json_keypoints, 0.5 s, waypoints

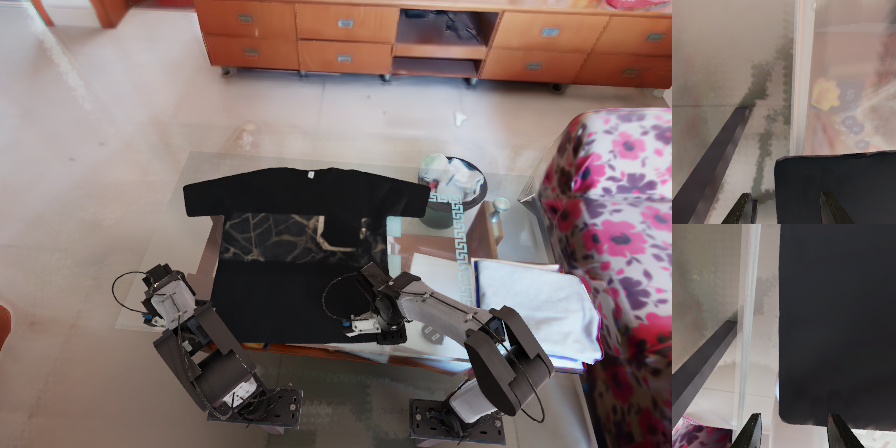R 181 -68 34, 0 -1 -100, 99 15 -1, 41. L 149 386 36, 0 1 -100, 100 0 0, 41. Camera -135 38 975, 56 4 -83, 7 -100 0
{"right": {"points": [182.0, -67.1, 153.8, 151.3, -72.3, 33.9, 211.6, -63.4, 33.6]}, "left": {"points": [148.1, 384.3, 156.0, 179.2, 385.5, 36.1, 118.0, 385.8, 35.9]}}

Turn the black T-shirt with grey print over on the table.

{"right": {"points": [185.0, -69.2, 131.1, 153.0, -74.7, 11.7, 212.5, -67.0, 10.5]}, "left": {"points": [148.1, 383.8, 131.4, 176.4, 382.6, 11.1, 116.7, 383.1, 11.8]}}
